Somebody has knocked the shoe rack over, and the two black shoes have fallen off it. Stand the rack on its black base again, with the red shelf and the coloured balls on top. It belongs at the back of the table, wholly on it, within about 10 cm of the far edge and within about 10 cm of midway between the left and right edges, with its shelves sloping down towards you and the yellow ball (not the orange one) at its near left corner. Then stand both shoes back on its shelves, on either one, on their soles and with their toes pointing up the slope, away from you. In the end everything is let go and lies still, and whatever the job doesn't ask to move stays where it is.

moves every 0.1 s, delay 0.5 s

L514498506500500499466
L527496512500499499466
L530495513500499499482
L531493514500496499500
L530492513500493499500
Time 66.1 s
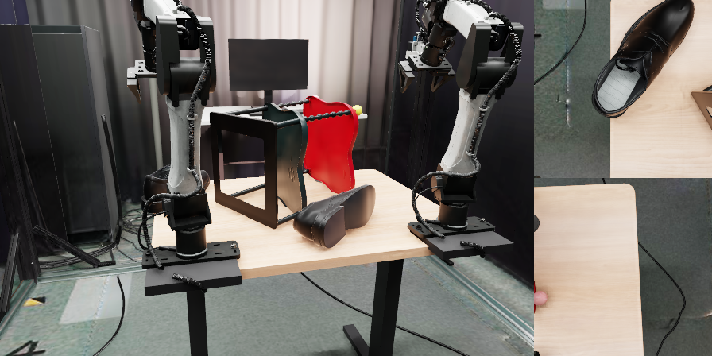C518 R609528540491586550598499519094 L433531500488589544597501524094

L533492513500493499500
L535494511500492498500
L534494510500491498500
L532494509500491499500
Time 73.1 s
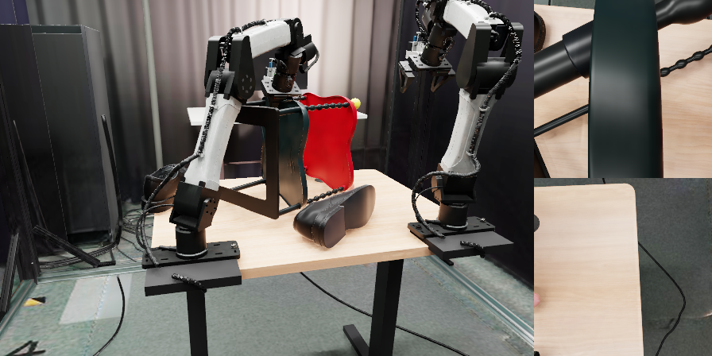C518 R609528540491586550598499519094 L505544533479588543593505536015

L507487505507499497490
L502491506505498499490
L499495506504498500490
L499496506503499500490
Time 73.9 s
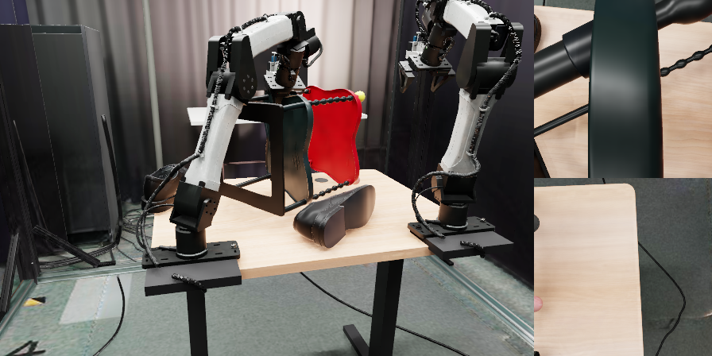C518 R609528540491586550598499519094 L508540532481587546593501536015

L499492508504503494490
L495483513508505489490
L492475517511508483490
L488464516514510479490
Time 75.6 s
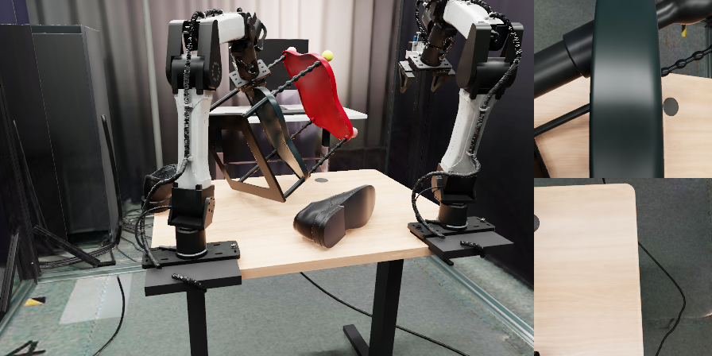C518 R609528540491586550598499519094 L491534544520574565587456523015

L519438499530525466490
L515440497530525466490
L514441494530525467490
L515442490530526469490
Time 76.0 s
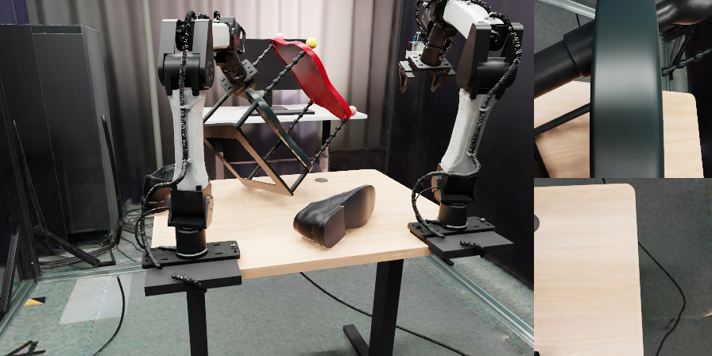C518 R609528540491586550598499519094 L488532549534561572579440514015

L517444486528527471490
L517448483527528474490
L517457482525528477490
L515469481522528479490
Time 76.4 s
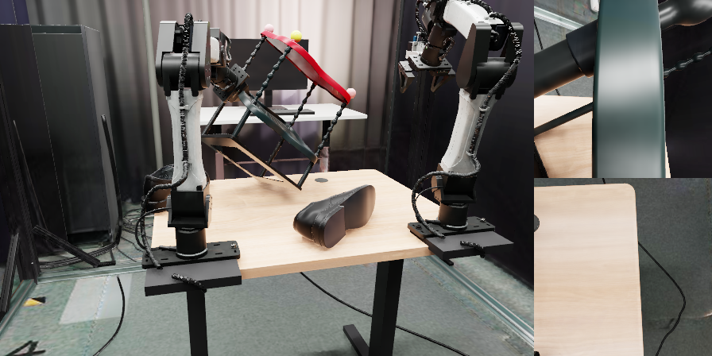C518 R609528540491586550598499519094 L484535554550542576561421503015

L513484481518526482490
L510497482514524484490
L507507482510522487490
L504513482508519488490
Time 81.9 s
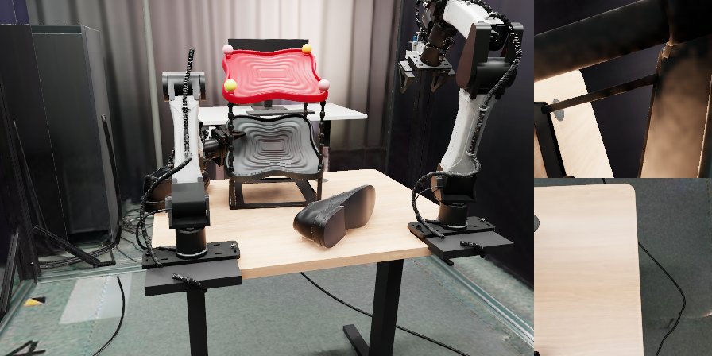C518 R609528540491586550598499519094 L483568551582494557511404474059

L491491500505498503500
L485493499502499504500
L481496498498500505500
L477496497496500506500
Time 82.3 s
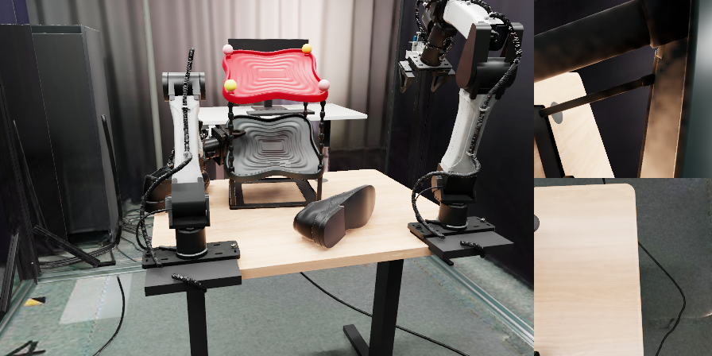C518 R609528540491586550598499519094 L483566551581492558512405470059

L479495496495501506500
L482496496494502506500
L484498496493503506500
L484498496493504506500
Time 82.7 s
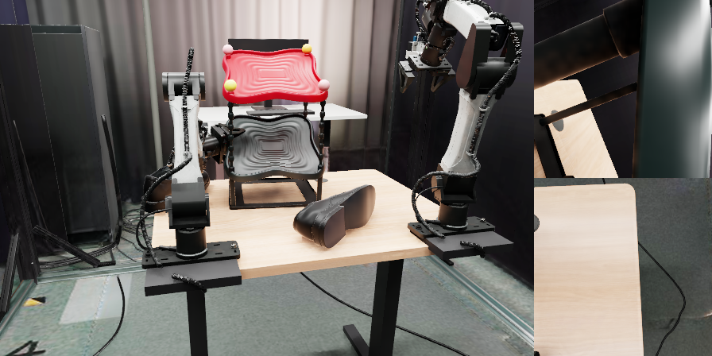C518 R609528540491586550598499519094 L480566551580492559515407467059

L483495496494503506479
L482493495494503506479
L482495493494502506488
L478501493492500506500
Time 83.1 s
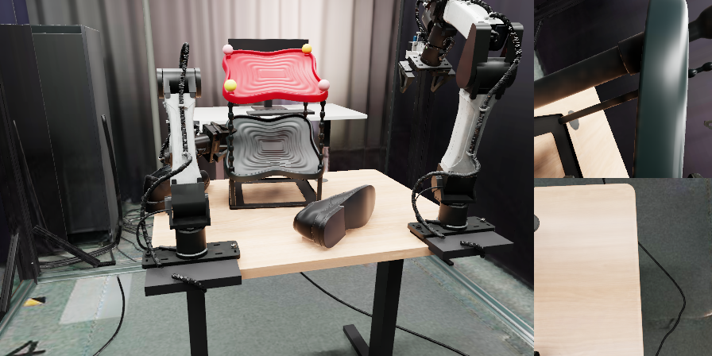C518 R609528540491586550598499519094 L474566550579499561521407471059

L479502491492500506500
L480502489492500506500
L481499487494500507500
L484494486496500508500
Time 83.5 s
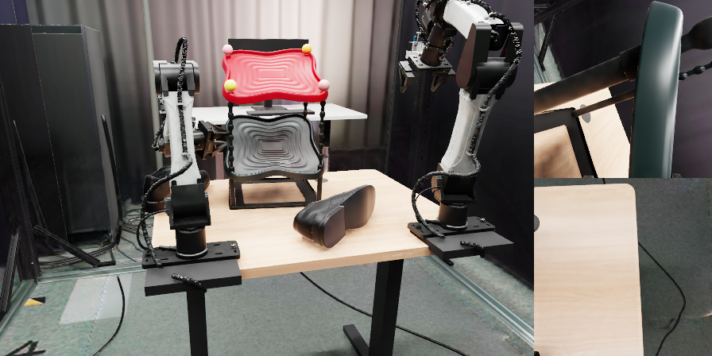C518 R609528540491586550598499519094 L469564550580507560529409472039

L484490485498500510500
L484490484498500512500
L482491482498500514500
L482493479498500515500
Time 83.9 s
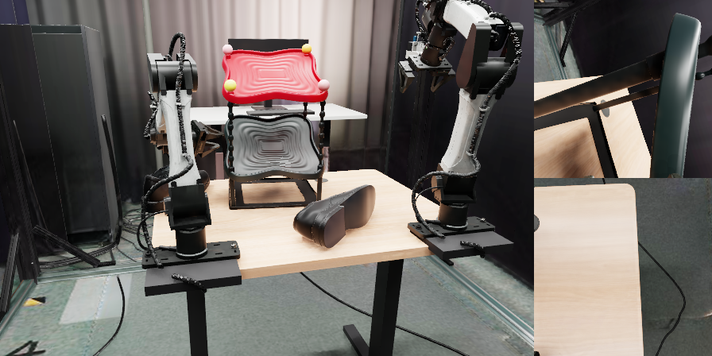C518 R609528540491586550598499519094 L463567549578515561535409477039

L481495475498501517500
L481496473498502519500
L479496470498504521500
L479496468498505522500
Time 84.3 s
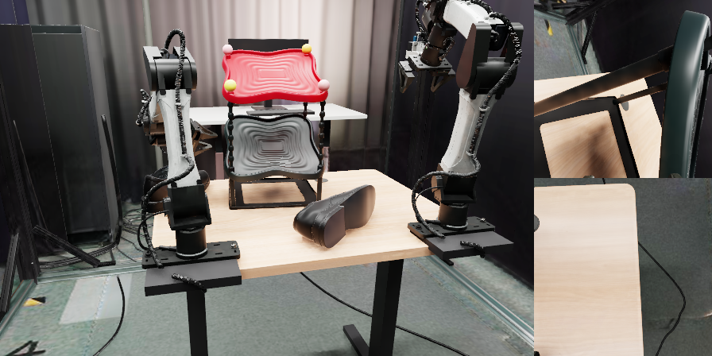C518 R609528540491586550598499519094 L457566547573527563549416478039

L478497465497506523500
L478498463497507523500
L477498463496509523500
L477497462496510523500
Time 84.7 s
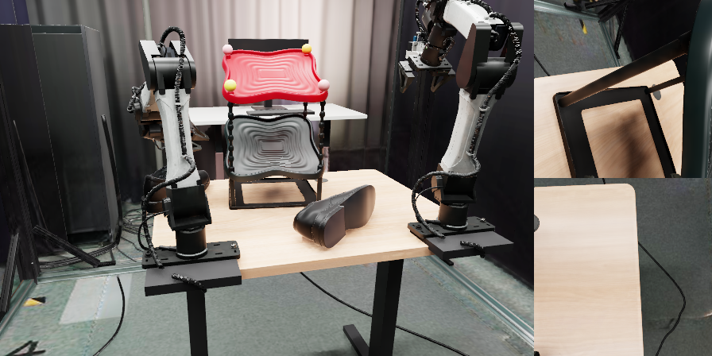C518 R609528540491586550598499519094 L451568543567540563564427478039

L477497462495511523500
L477498461495511522500
L477499461494512522500
L477498462494512521500
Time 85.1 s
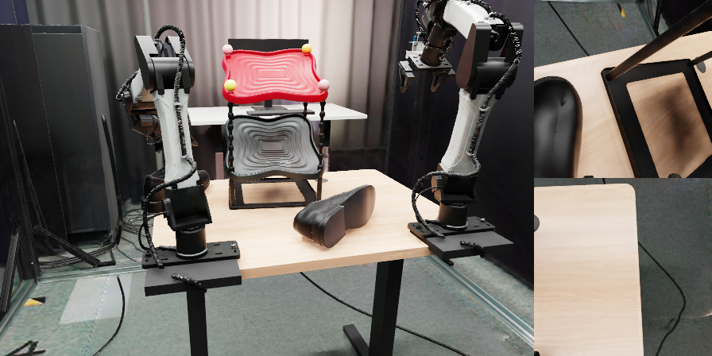C518 R609528540491586550598499519094 L441571535555559559582449474039

L486494469495509514500
L489492472495509511500
L491491474495508510500
L490490475495507509500
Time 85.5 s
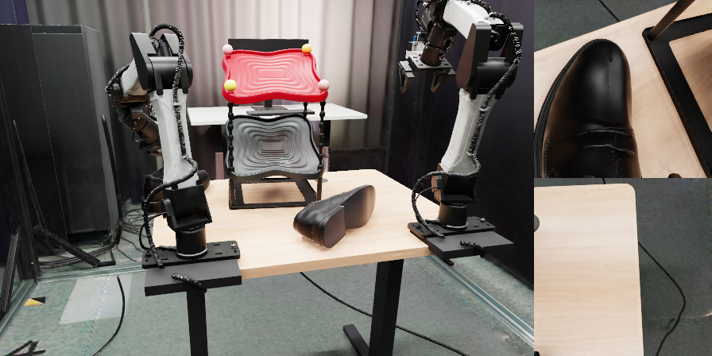C518 R609528540491586550598499519094 L432574528545572553589468468039

L493490477496505506500
L496489479496504504500
L498488481497503503500
L499487482497503502500
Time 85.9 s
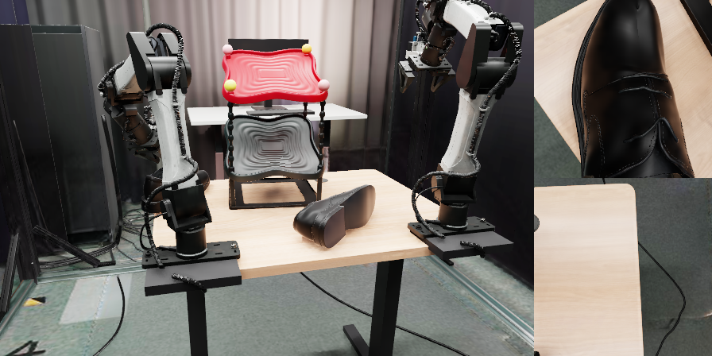C518 R609528540491586550598499519094 L425576522535582546590483461039

L499486483497503502500
L499487483497502501500
L500487483497502501500
L501486484497501500500
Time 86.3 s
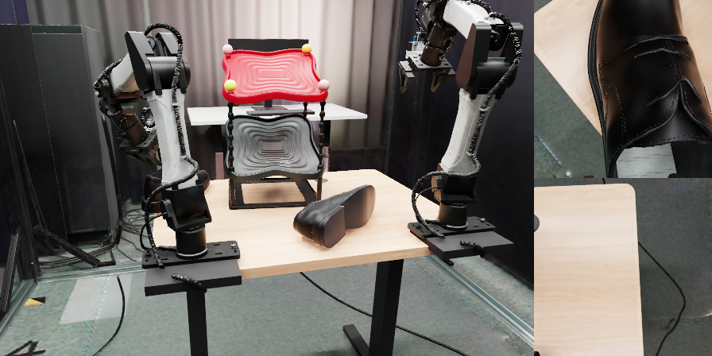C518 R609528540491586550598499519094 L421578519529586542589491456039

L504486486498501498500
L506485487498500496500
L508484488499499496500
L508484489499499495500
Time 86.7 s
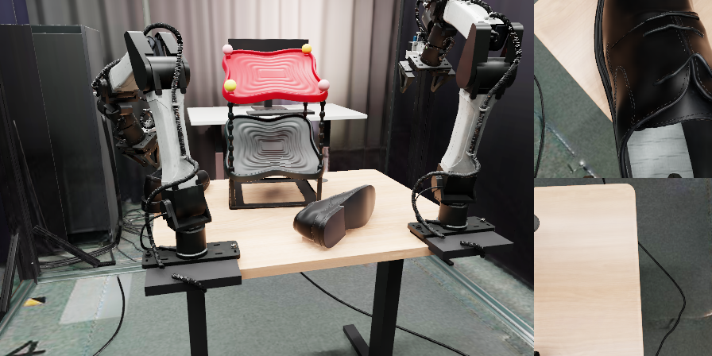C518 R609528540491586550598499519094 L419579517525588540588496453039

L508484489499499495500
L508485489499499495500
L509486490499499495500
L510491492498499495500
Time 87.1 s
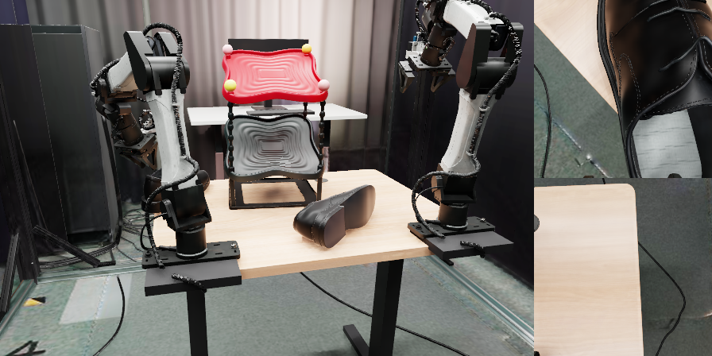C518 R609528540491586550598499519094 L417579516523589539588498452039

L510496495498500495500
L507500497498500496500
L505501499499500497500
L502502500
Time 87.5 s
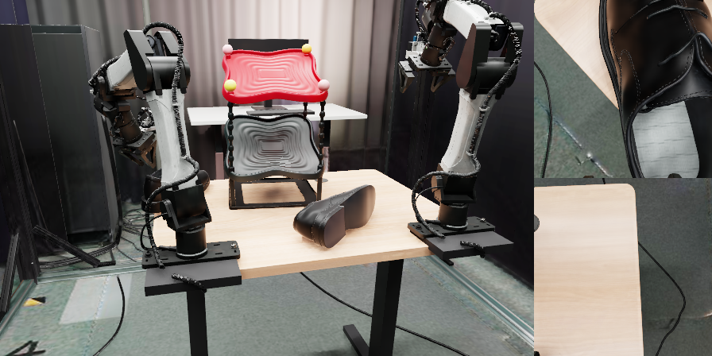C518 R609528540491586550598499519094 L417576515523589539588498453039

hold
L500502501
L499502501
L499502501
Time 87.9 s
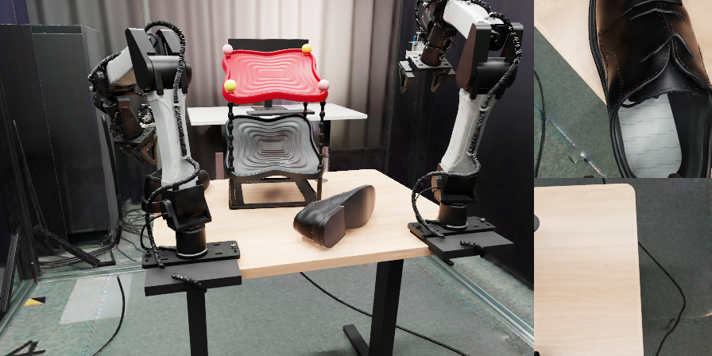C518 R609528540491586550598499519094 L419575513526589538588494453039

L499502501
L499502501
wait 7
L499502508504498501500
L499503515508496501500
L501517518508496501500
L505531518507497500500
L505526514505498500500
L504527514504499501500
L503529514503499501500
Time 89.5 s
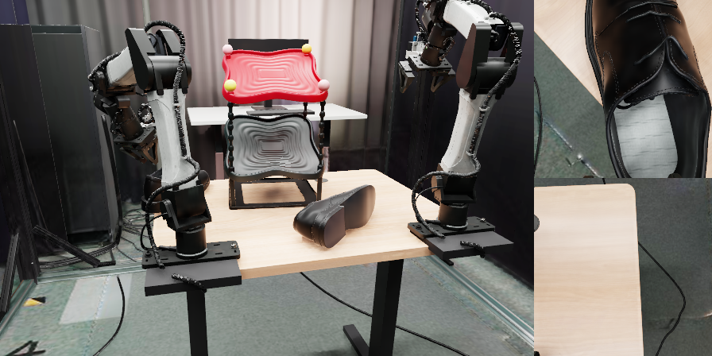C518 R609528540491586550598499519094 L419575515526588540588495453039

L505534511
L506534509
L504522507
L502513505
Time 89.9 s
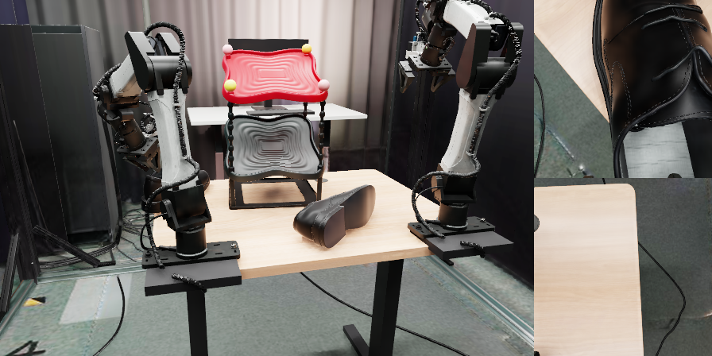C518 R609528540491586550598499519094 L419582518524586545590498456039

L502508503501500500461
L504508501500500499461
L504508500500500499483
L507508499499500498490
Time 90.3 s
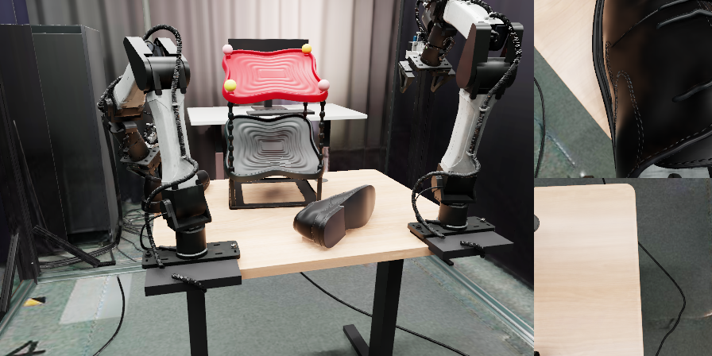C518 R609528540491586550598499519094 L420590520524586545590498456039

L507508498499500498490
L506507499499501498490
L507507499
L507507499
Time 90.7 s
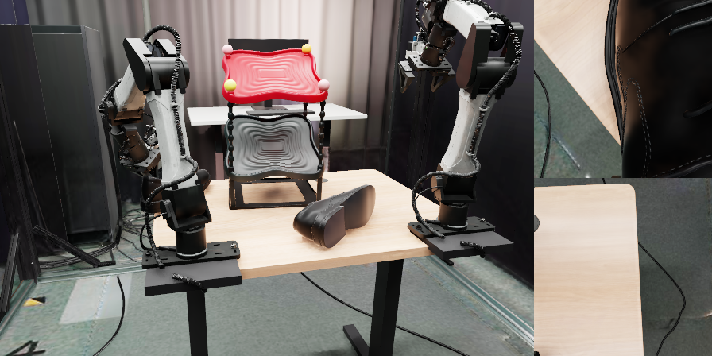C518 R609528540491586550598499519094 L419590521523585547590500456011

L507507499
L507507499
L507500499
L507492499
L507477499
L506462500
L505443500
L503427503
L503437504504500501490
L505453501505500501490
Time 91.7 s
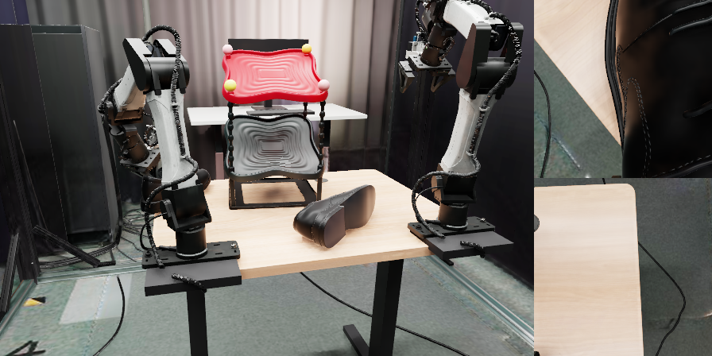C518 R609528540491586550598499519094 L420590521523586545590499456011

L509469496503500500490
L508474497
L506474500504500500490
L504473502506500501490
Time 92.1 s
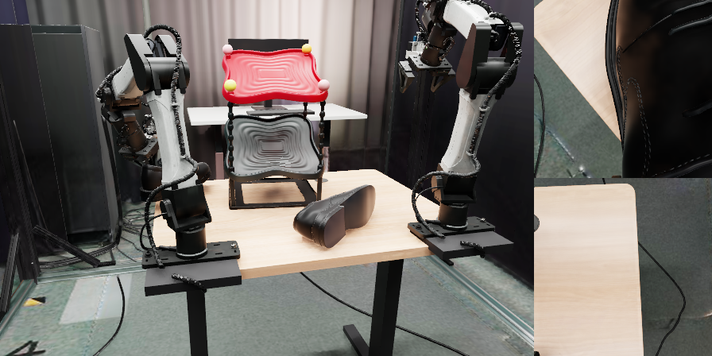C518 R609528540491586550598499519094 L418578522524587544590498456011

L503474504506500501490
L501478505506500501490
L501486505504501500490
L502496503
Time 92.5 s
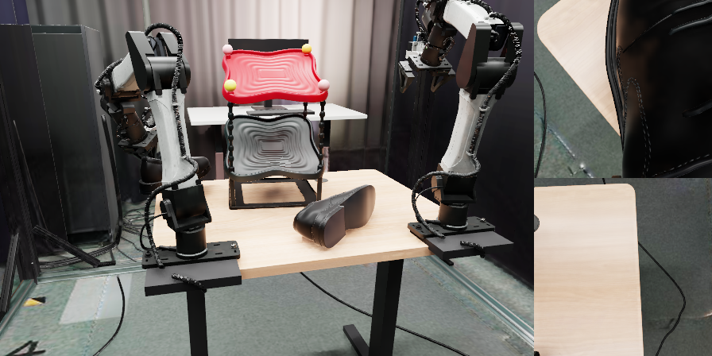C518 R609528540491586550598499519094 L420578520525588541590495456011

L502502501
L501503501
L500503501
L500503501
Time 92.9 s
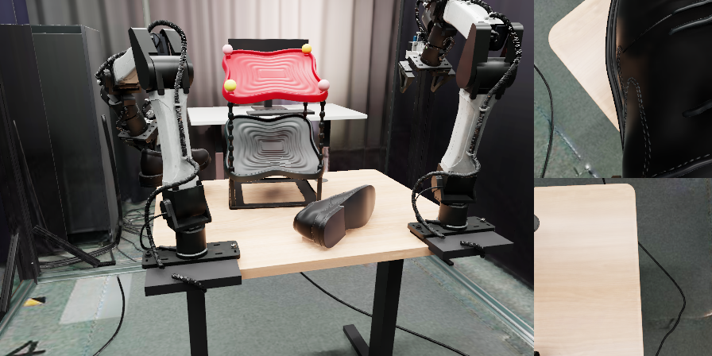C518 R609528540491586550598499519094 L420571521522586546590500456011

L499503501
L499503501
L499503501
L499503501
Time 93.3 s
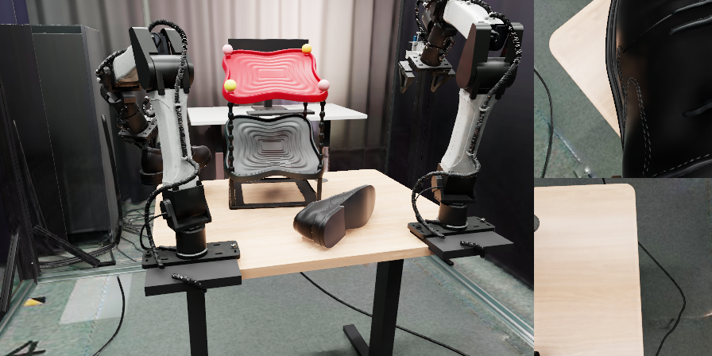C518 R609528540491586550598499519094 L421570521524586546590498456011

L499503500
L499503500
L499503500
L499503500
L499503500
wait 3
L501481506503495500490
L501463512505491500490
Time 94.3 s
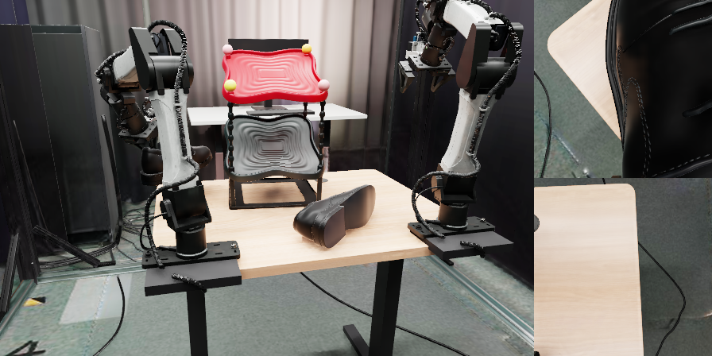C518 R609528540491586550598499519094 L421571521525586545590497456011

L502443517507487499490
L505430519509484498490
L507426516509482497490
L509425513509480496490
L510423510510480497490
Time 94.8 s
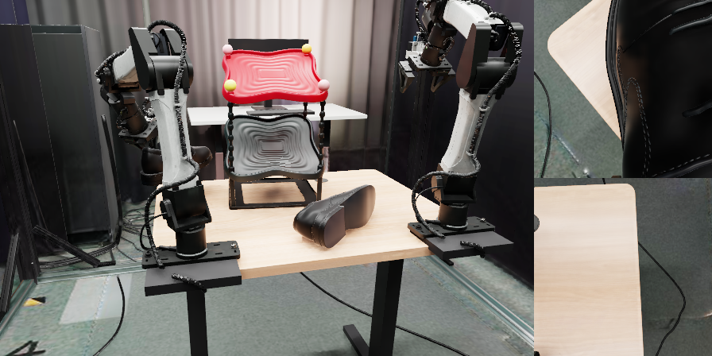C518 R609528540491586550598499519094 L420567523523585548591499458011

L509421509511479498490
L507420508512478499490
L506419507513476499490
L506419507514475499490
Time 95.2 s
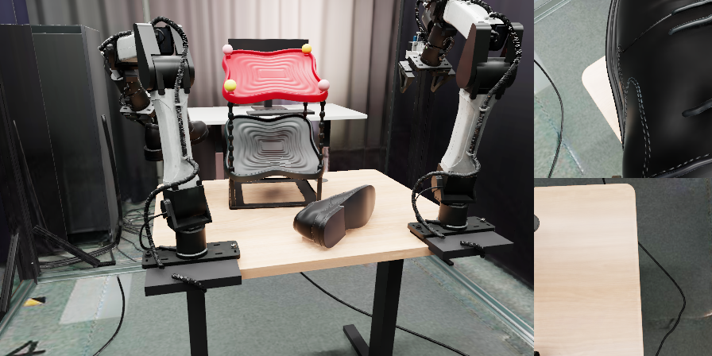C518 R609528540491586550598499519094 L422547531518580557596499470011

L506422508515475499490
L507425508516474499490
L507431511516474498490
L510438511516473498490
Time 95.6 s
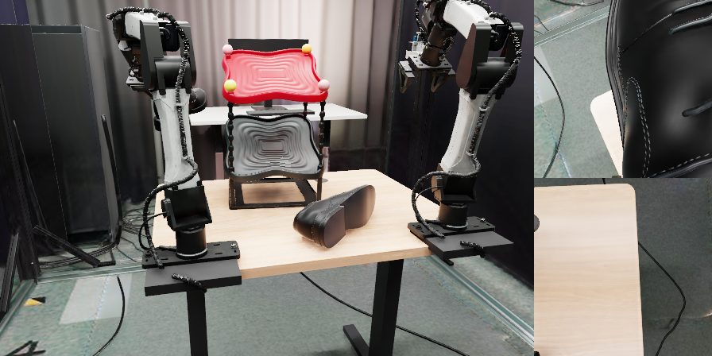C518 R609528540491586550598499519094 L425528535512574566599499483011

L513440510518472498490
L516450505516474499490
L516455502516476500490
L511460502515477501490
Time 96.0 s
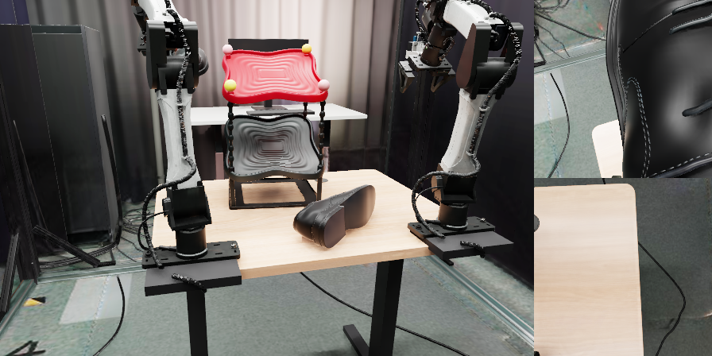C518 R609528540491586550598499519094 L434504536503564577600498498011

L510465501514479502490
L512467501515480502490
L514469499514481502490
L517470497515483502490
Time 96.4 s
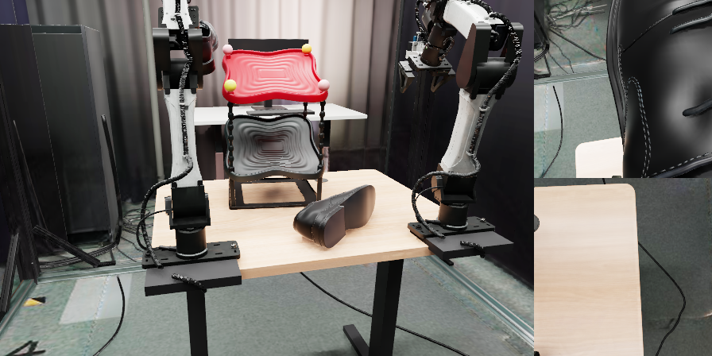C518 R609528540491586550598499519094 L449492537495557582599494510011

L517468494516483502490
L516467494517483502490
L517466492518484501490
L521466491518486500490
